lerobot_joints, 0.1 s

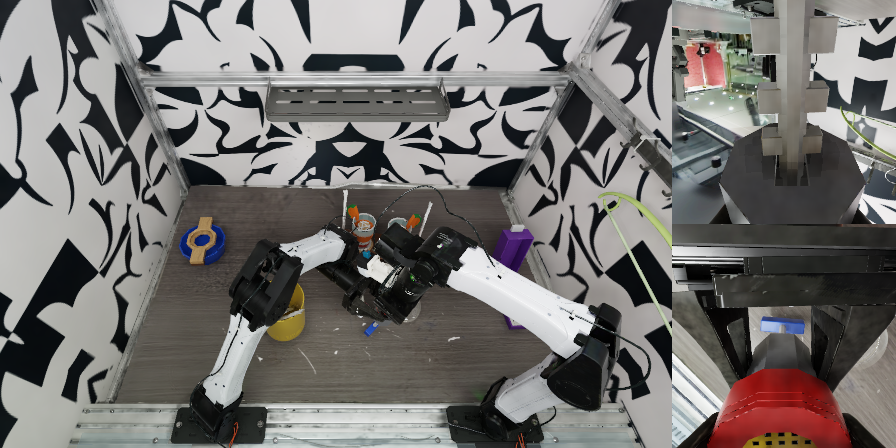R joints 48 87 85 -76 -1 -2, 198 -75 191, 12 17 -98, 77 -64 -1, 64. L joints -39 130 97 -82 84 -65, 204 -66 155, -64 -76 -9, 76 -65 -1, 48. Camera -151 59 883, 64 -1 -77, -1 -100 1
{"right_j1.pos": 48.1, "right_j2.pos": 87.4, "right_j3.pos": 85.0, "right_j4.pos": -76.4, "right_j5.pos": -1.3, "right_j6.pos": -1.7, "right_grip.pos": 70, "left_j1.pos": -39.1, "left_j2.pos": 129.5, "left_j3.pos": 97.1, "left_j4.pos": -81.6, "left_j5.pos": 84.3, "left_j6.pos": -64.7, "left_grip.pos": 53}

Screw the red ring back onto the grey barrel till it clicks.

{"right_j1.pos": 47.4, "right_j2.pos": 87.1, "right_j3.pos": 86.3, "right_j4.pos": -77.6, "right_j5.pos": -2.0, "right_j6.pos": -0.7, "right_grip.pos": 57, "left_j1.pos": -38.8, "left_j2.pos": 129.8, "left_j3.pos": 96.9, "left_j4.pos": -80.6, "left_j5.pos": 86.2, "left_j6.pos": -64.5, "left_grip.pos": 6}
